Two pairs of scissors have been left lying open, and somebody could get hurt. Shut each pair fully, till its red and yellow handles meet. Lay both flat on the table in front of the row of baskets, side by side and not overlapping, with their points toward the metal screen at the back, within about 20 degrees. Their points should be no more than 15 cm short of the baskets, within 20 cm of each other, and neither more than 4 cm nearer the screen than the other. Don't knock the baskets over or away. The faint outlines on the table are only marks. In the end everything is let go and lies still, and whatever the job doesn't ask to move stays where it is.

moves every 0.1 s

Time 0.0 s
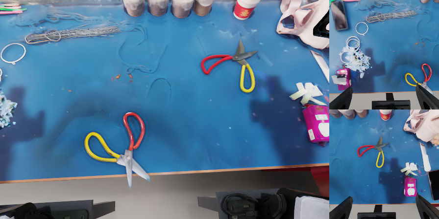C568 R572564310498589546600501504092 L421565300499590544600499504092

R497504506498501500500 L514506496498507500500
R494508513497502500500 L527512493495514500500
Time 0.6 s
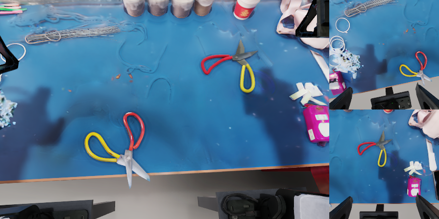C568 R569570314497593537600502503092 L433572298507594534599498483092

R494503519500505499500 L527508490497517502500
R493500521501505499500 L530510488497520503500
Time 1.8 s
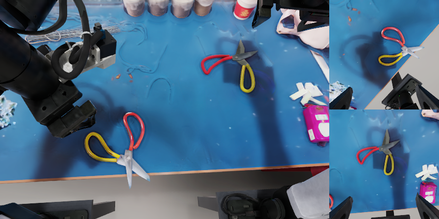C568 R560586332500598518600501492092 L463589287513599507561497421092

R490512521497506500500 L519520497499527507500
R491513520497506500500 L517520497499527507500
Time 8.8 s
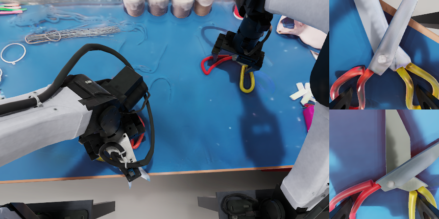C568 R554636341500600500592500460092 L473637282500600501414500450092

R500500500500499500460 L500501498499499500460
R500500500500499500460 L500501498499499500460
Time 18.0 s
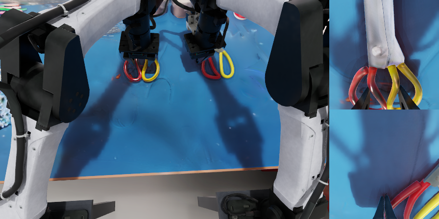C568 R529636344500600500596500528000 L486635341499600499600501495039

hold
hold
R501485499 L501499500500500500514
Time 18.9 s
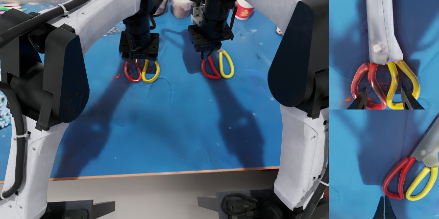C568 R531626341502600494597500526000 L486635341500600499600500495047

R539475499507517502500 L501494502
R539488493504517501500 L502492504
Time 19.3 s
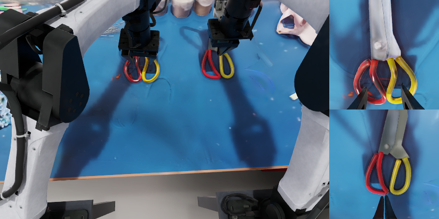C568 R542624342500600500600500509000 L486632340499600499600501495047

R508529492500503500500 L501483502
R506516491 L499475497506500499500
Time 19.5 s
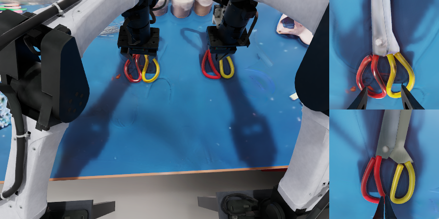C568 R542628342500600500600500508000 L486630340499600499600501495047

R506505492 L496467491511500499500
R505500494 L493456484513500499500
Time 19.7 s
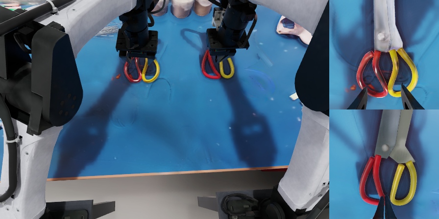C568 R542630341500600500600500508000 L485629338500600500600500496047

R505499495 L496455490513501499500
R505499495 L495459492512501500500
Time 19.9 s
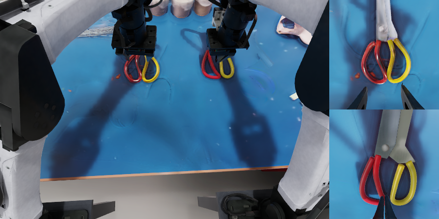C568 R542630341500600499600500508000 L485622336503600508600498495047

R505499495 L492470491510500502500
R503497496 L491475488509500502500
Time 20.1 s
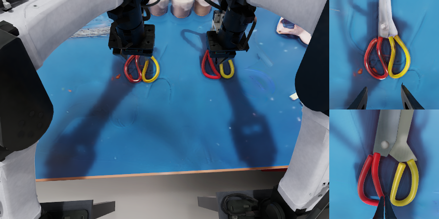C568 R542631340500600498600500508000 L484620335502600509600498495047

R502495499 L494477493508500502500
R501493501 L495476495508500501500
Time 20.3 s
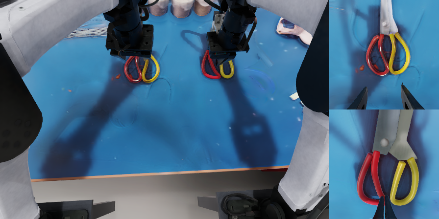C568 R542631340500600499600500508000 L483617333502599513600498495047

R501495501 L495479496508500501500
R501498501 L495480495507500502500
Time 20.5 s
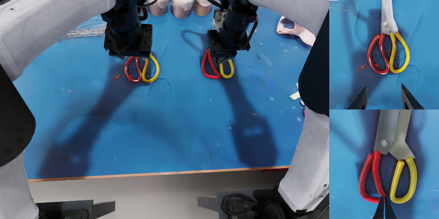C568 R542630340500600500600500508000 L483616332502599515600498495047

L495479495507500502500
L496479496507500501500
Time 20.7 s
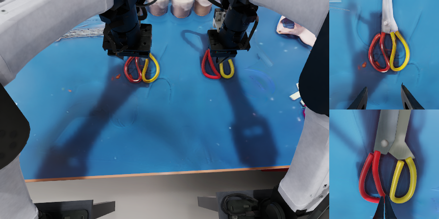C568 R542630340500600500600500508000 L482614331502599516600499495047

L495480496507500501500
L496480496507500501500
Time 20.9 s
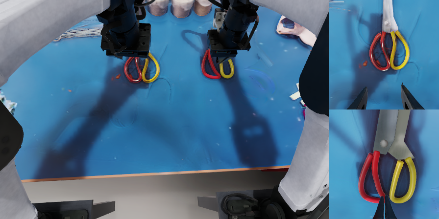C568 R542630340500600500600500508000 L482613331502598518600498495047

L496482497507500501500
L497485498506500501500
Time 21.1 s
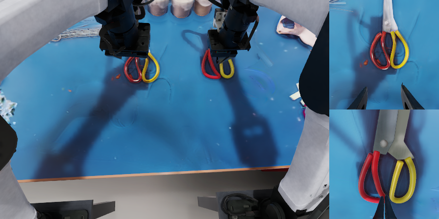C568 R542630340500600500600500508000 L482612330503598519600498495047

L497487499505500502500
L497489500504500502500
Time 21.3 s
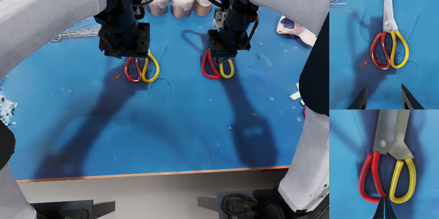C568 R542630340500600500600500508000 L482612330503598519600498495047

L498489500504500502500
L498490500503500501500
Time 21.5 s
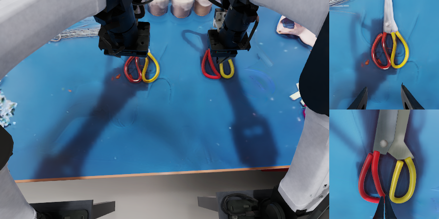C568 R542630340500600500600500508000 L481610330502598521600499495047

L498493500
L499497499
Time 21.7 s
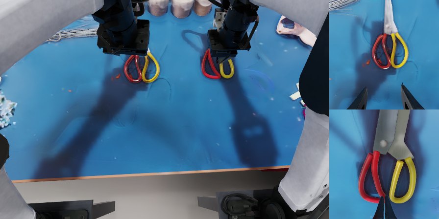C568 R542630340500600500600500508000 L481609330502597523600500495047

hold
hold
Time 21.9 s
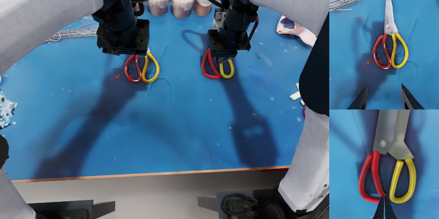C568 R542630340500600500600500508000 L481608330501597523600500495047

hold
R501503500500500500540
R501506501500501500540
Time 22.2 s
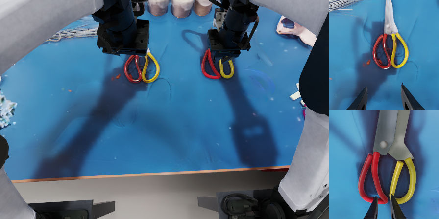C568 R542630340500600500600500508027 L481608330501597523600500495047

R502509501499501500534
R502510501499501500513
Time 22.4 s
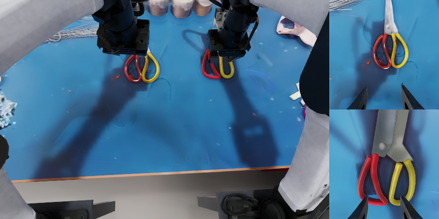C568 R543630341500600501600500507048 L481608330501597523600500495047

R502509499498501500505
R501509497
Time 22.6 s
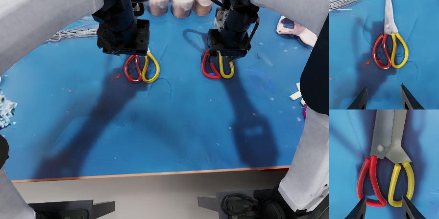C568 R543630341500600502600500507050 L481608330501597523600500495047

R501508497
R500508497
R500508497
R500508497
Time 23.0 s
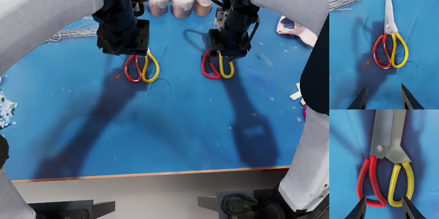C568 R543631341500600502600500506050 L481609330501597523600500495047

R500508497
R500506498
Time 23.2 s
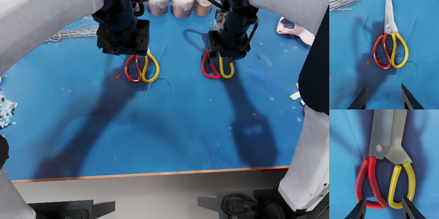C568 R543632341500600500600500506050 L481609330501597523600500495047

R500503498
hold
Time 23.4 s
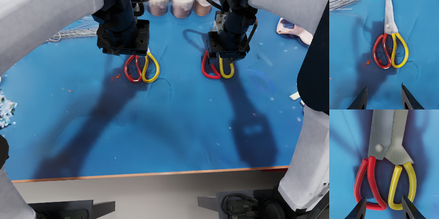C568 R543632341500600500600500506050 L481609330501597523600500495047

hold
R500503499
R500506499
R500507499
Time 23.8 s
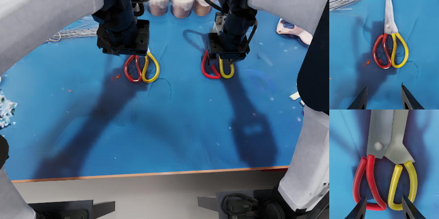C568 R543633340500600499600500506050 L481609330501597523600500495047

R500508501
R500509501
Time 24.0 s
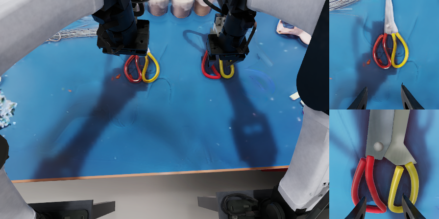C568 R543634340500600499600500506050 L481609330501597523600500495047

R500508501
R500505501
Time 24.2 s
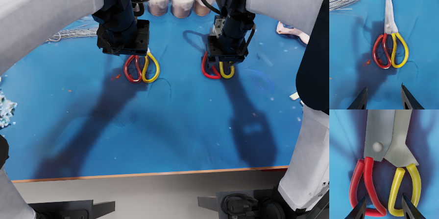C568 R543636340500600499600500506050 L481609330501597523600500495047

R499502502
R499501502
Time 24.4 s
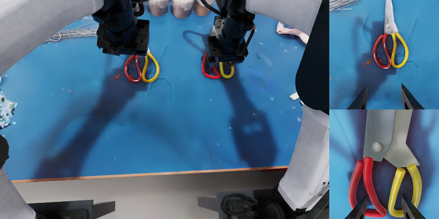C568 R543636340500600499600500506050 L481609330501597523600500495047

R500501502
R499501502
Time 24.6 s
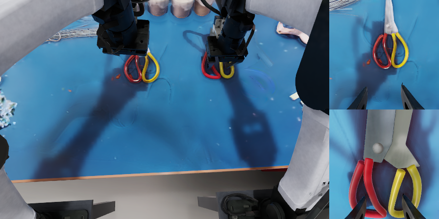C568 R543636340500600499600500506050 L481609330501597523600500495047

hold
hold
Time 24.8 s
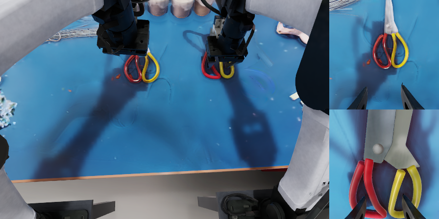C568 R543636340500600499600500506050 L481609330501597523600500495047

hold
R500500500500499500460
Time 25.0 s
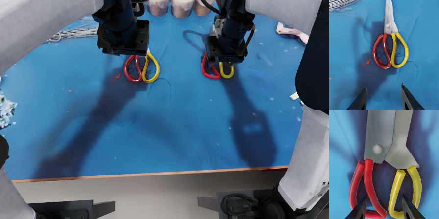C568 R543636340500600499600500506044 L481609330501597523600500495047

R500500500500499500460
R500500500500500500463
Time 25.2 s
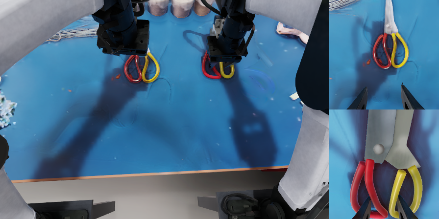C568 R543636340500600499600500506037 L481609330501597523600500495047

R500500500500499500463
R500500500500499500463
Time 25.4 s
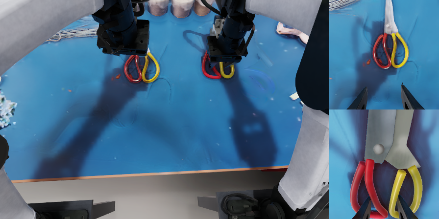C568 R543636340500600499600500506037 L481609330501597523600500495047

R500493500
R500486500
R500480501
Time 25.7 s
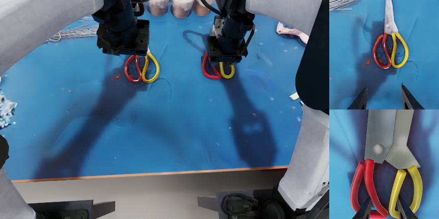C568 R543636340500600498600500506037 L481609330501597523600500495047

R499475503
R498476508504500500490
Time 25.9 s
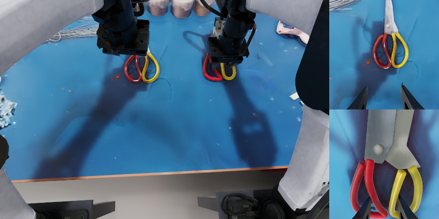C568 R544635338501600495600500506037 L481609330501597523600500495047

R498479511506500501490
R498480512506500501490
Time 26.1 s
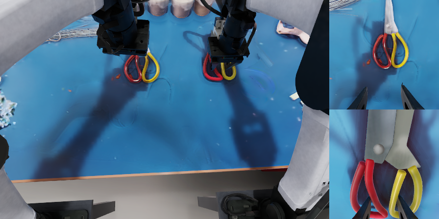C568 R544635338501600495600500506037 L481609330501597523600500495047

R498480511506500501490
R497480512506500501490
R497480512506500501490
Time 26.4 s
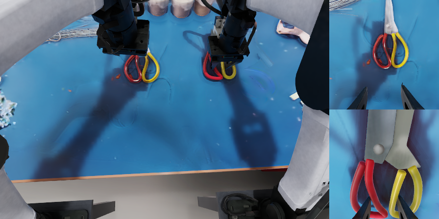C568 R544634338501600496600500506037 L481609330501597523600500495047

R498482510505500501490
R499487506504500501490
